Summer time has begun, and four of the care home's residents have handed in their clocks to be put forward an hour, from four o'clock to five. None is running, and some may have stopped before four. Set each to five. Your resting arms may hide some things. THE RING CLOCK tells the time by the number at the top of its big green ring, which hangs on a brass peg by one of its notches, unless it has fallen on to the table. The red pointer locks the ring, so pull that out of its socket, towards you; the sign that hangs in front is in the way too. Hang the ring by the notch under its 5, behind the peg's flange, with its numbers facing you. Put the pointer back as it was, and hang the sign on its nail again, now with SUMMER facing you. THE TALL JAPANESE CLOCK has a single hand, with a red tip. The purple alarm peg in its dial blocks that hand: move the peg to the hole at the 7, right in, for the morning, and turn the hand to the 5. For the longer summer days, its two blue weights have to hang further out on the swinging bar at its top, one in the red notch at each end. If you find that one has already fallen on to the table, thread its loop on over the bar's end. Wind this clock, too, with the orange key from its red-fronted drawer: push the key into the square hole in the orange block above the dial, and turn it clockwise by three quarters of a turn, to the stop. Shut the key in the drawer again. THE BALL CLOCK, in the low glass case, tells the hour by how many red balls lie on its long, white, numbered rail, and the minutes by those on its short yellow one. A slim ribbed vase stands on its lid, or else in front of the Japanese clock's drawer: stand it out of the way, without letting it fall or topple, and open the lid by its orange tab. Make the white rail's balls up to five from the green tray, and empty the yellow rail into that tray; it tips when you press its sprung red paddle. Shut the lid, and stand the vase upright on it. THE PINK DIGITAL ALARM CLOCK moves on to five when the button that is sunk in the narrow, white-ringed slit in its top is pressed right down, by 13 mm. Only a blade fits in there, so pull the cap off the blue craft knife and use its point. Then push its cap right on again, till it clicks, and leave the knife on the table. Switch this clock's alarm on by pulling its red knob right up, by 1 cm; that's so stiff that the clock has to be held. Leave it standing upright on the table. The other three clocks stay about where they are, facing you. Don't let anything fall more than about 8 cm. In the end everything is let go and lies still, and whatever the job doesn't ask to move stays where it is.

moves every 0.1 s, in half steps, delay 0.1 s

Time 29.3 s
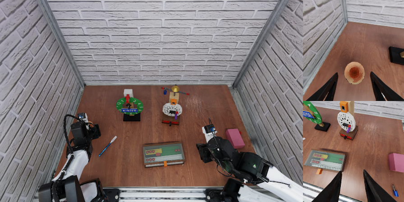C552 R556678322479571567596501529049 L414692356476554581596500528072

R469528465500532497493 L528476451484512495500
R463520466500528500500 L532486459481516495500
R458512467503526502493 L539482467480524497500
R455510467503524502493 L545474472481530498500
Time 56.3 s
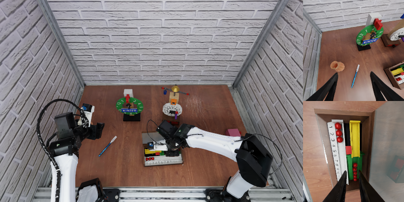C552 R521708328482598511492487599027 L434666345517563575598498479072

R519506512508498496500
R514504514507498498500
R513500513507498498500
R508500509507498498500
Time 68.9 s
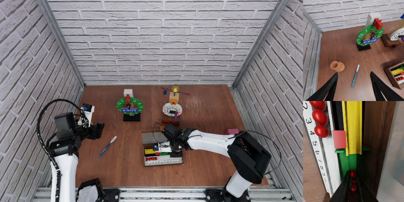C552 R526719331483597515492483598015 L434666345517563575598498479072

R500476500500500500507
R500454500
R494444495
R486438492
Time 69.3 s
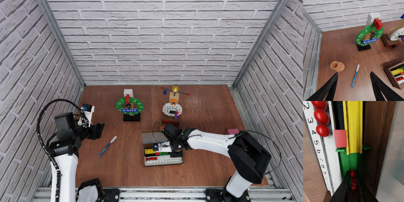C552 R526717331484598514491485598015 L434666345517563575598498479072

R468446472
R457456461
R463466466
R470474474504506501500
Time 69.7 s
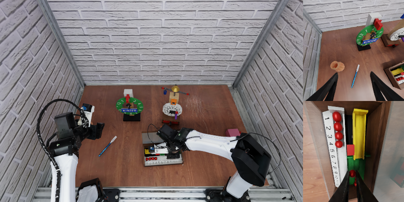C552 R519713325482598513488485598015 L434666345517563575598498479072

R474480482504508501500
R479484488506508499500
R482494494504504501500
R490504500503504500500
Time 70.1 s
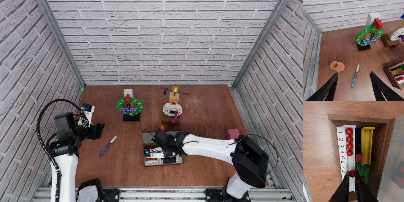C552 R516712321482598513490485598015 L434666345517563575598498479072

R493508505
R495510506
R495510506
R499512507
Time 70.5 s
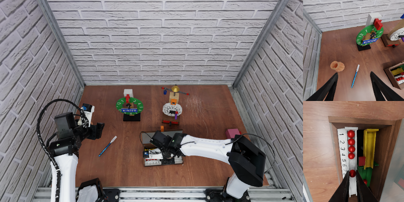C552 R515714320483598513491485598015 L434666345517563575598498479072

R501516506
R503516505
R501510506
R501504506
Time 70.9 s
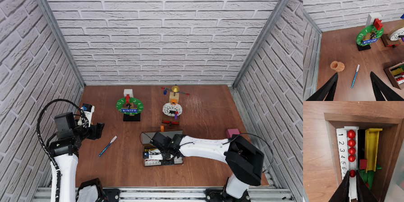C552 R515717320483598513491486599015 L434666345517563575598498479072

R501498506
R503498505
R503498505
R505498504
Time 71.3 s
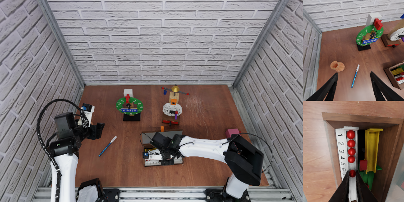C552 R515717321483598513491485598015 L434666345517563575598498479072

R502498504
R503498502
R503498502
R503498502
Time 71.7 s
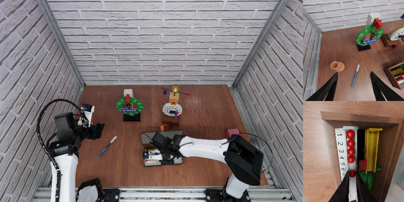C552 R514717321483598514491484598015 L434666345517563575598498479072

hold
hold
hold
hold
R502498501501502498514
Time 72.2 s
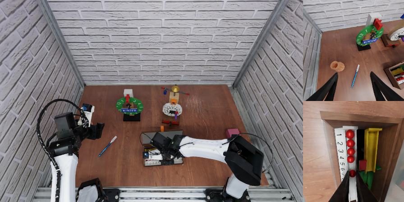C552 R515717321483597515491484598015 L434666345517563575598498479072

R503498500501500498511
R502500501500502500507
R499498504
R499498504
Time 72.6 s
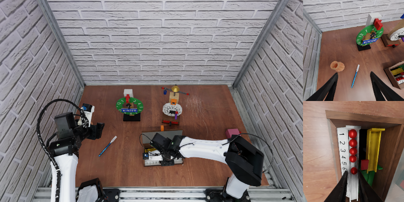C552 R515717320483598514490484598024 L434666345517563575598498479072

R499498504
R499466504
R499432504
R497416508501518506500
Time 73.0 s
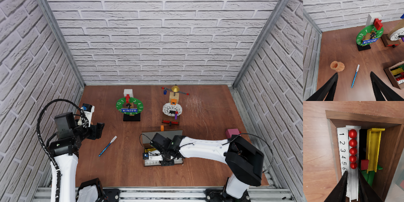C552 R516715320485598514491484598025 L434666345517563576598498479072

R493410509501532511500
R498430506499544512500
R502448501495550509500
R502454501495552509506
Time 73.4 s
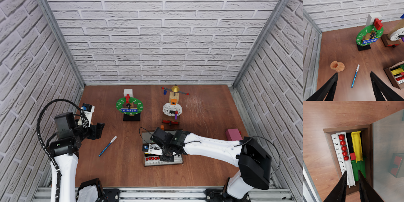C552 R515704323483596520511482598025 L434666345517563576598498479072

R498450503496554512506
R493444505497554513505
R492442504498554516500
R492444504499554514500
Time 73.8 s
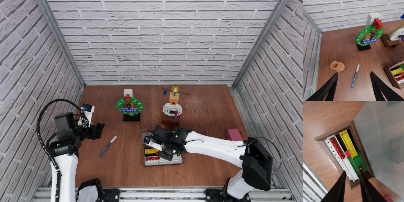C552 R515699325485596524539483591032 L434666345517563576598498479072

R493446502499554514500
R493444502499554514500
R495446503499554514500
R495446503499554514500
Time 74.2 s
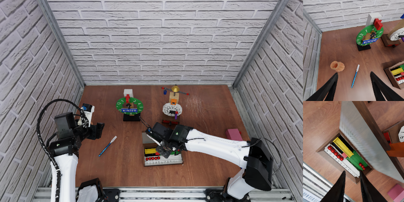C552 R515692327486595529563486576032 L434666345517563576598498479072

R496448505499554514500
R497452508499554512500
R499456512499554512500
R497460520497554510500
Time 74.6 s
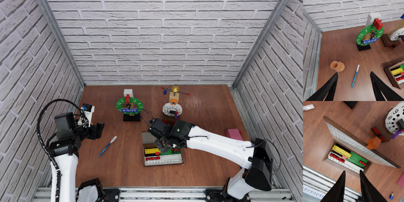C552 R514684330487593533583492555032 L434666345517563576598498479072

R499466527497554508500
R499468540495554506500
R504468549495556506500
R507474546496548505500
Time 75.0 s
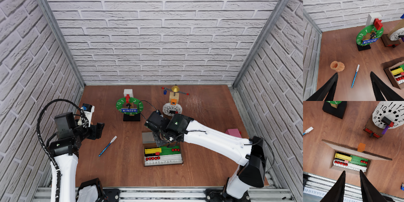C552 R513677336490593536595498531032 L434666345517563576598498479072

R507482533496536502500
R507490521497526500500
R503494515497518498500
R503498510497512498500
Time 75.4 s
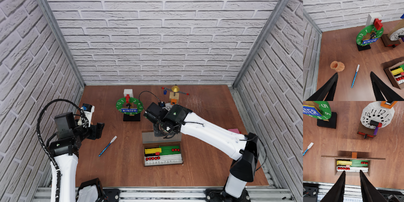C552 R514674341494593536599501514032 L434666345517563576598498479072

R500504510498508499500
R498512509
R499516512
R496520512500502497500
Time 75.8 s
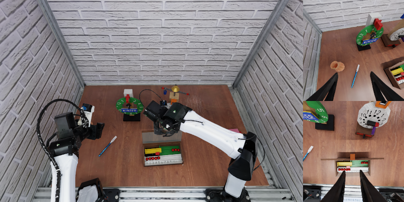C552 R514674342495593536600502510032 L434666345517563576598498479072

R495520509
R493518505
R493514505
R493512505
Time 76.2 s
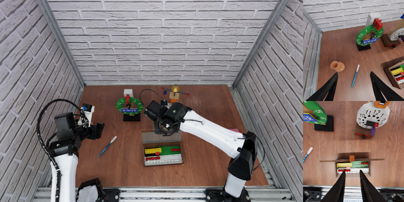C552 R514675343495593537600502508032 L434666345517563576598498479072

R495512503
R495510503
R496502502
R496498502
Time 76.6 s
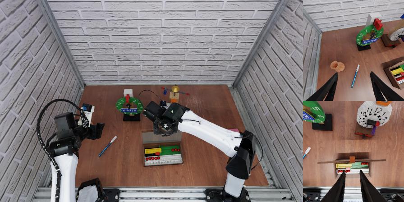C552 R514677343497593536600500508032 L434666345517563576598498479072

R497496500
R497496500
R497496500
R497496500
R497496500
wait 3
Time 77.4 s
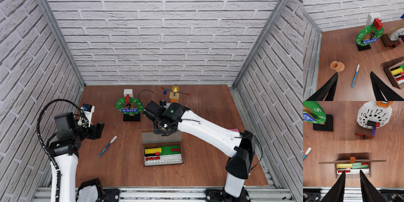C552 R514676344496593536600501508032 L434666345517563576598498479072

hold
R501516511497500500500
R501530524
R501544528
R500552526
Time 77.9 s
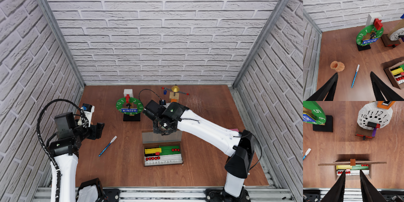C552 R514678347497593537600501508032 L434666345517563576598498479072

R499546512
R495532503
R494518501
R497514498
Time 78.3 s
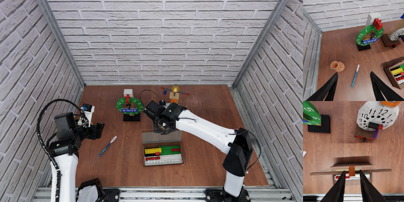C552 R514683349497593537600500508032 L434666345517563576598498479072

R501514496493500502500
R501514496494500501500
R502514494493500499495
R501514493494500501495
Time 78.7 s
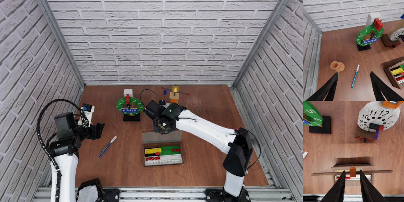C552 R513683349496593537600501508031 L434666345517563576598498479072

R501512493494500501495
R501506496497500500495
R500500500499500502495
R499498502500500500495
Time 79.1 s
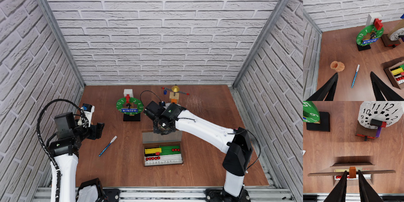C552 R514685348496594535600501509024 L434666345517563576598498479072

R499498502500500500495
R500498500500500500495
R500498500500500500495
R500496500500500500495
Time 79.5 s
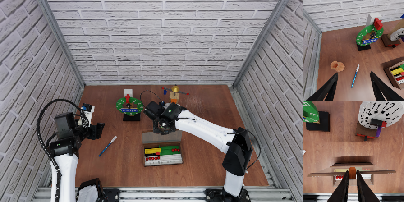C552 R514685348496594534600501509017 L434666345517563576598498479072

R500496500500500500495
R499496502502500501495
R499496502502500501495
R499496502502500501495
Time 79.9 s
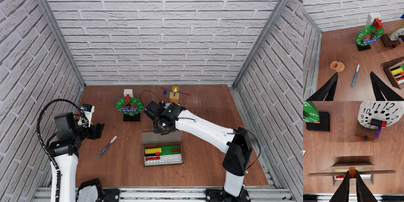C552 R514685348496594534600501509014 L434666345517563576598498479072

R500498500500500500508
R501492476506500499500
R504488450510500497500
R509490428512500497500
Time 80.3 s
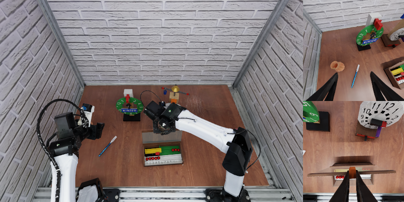C552 R514685348497593536600500509014 L434666345517563576598498479072

R509492411514500498500
R510500403513500500500
R510508406512500501500
R510520413512500501500
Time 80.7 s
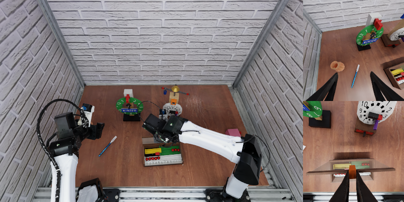C552 R514684335497590544600499509014 L434666345517563576598498479072

R510528416510500503500
R511538422510500503500
R511546425510498503500
R510552432512500501500
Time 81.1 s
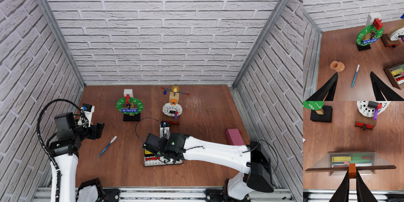C552 R515689324496586551600499510014 L434666345517563576598498479072

R510558439512500501500
R510564449512502501500
R509562459513502503500
R509544476510502503500
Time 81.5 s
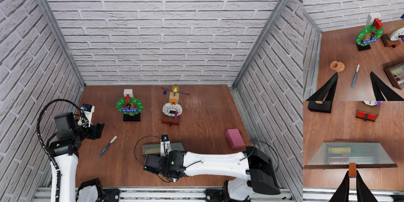C552 R516698314494583555599499512015 L434666345517563576598498479072

R507540485512502501500
R509540489510502500500
R510544487508502499500
R510540490507502498500
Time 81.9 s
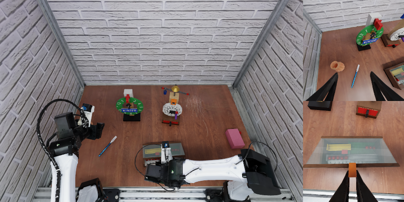C552 R516703312493581559599500512014 L434666345517563576598498479072

R508532496508502499500
R510526497508502499500
R510528497507502498500
R511526499507502498500
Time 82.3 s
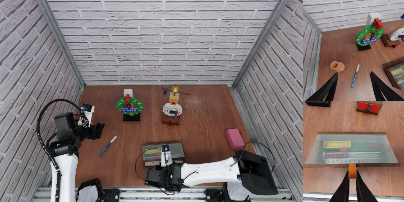C552 R516707311493580560599500512014 L434666345517563576598498479072

R511526499507502498500
R511524499507500498500
R510518500507500498500
R510512500507502498500
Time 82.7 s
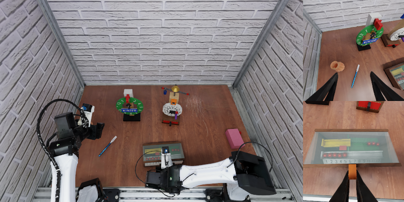C552 R517709310493579561599500512014 L434666345517563576598498479072

R512510501505502497500
R512508501505502497500
R510506503
R512506501
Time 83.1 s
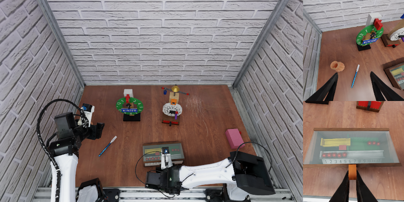C552 R517710310493579561599500511014 L434666345517563576598498479072

R510504503
R509502502
R509500502
R509500502
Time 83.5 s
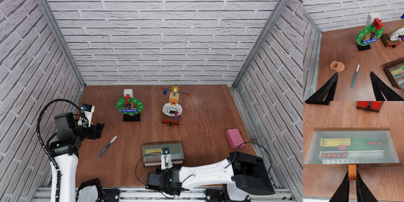C552 R517710310493578562599500511014 L434666345517563576598498479072

R509500502
R509500502
R509500502
R509500502
R508500503
R506500502
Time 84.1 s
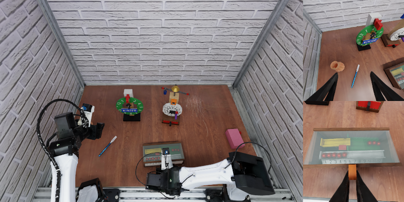C552 R517710310493578562599501511014 L434666345517563576598498479072

R506500502
R507500501
R507500501
R504500501
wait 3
R503506500
R503514500
R503514500501498498521
R503512500498498499521
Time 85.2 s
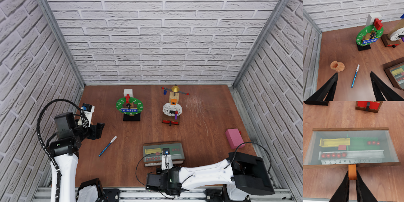C552 R518711310494577563599498511022 L434666345517563576598498479072

R494506498498498503512
R481500498497498508500
R481500498497498508500
R481500498497498508500
R485472490497498508500
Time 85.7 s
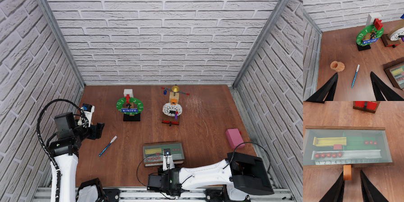C552 R520712310496577564599496511034 L434666345517563576598498479072

R486442482497498508500
R499436482494498508500
R515436484491498508500
R543452488487498507500
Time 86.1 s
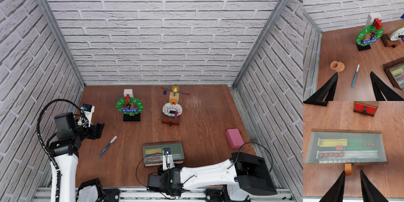C552 R520705310495577564599497512034 L434666345517563576598498479072

R570464489482496501500
R585476488477494497500
R561484490480496500500
R557490486479494501500
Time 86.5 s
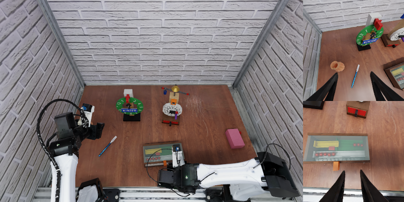C552 R532700310496580559599496512034 L434666345517563576598498479072

R561494484476492501500
R577494487474490500500
R554492486478492503500
R552500485478490503500
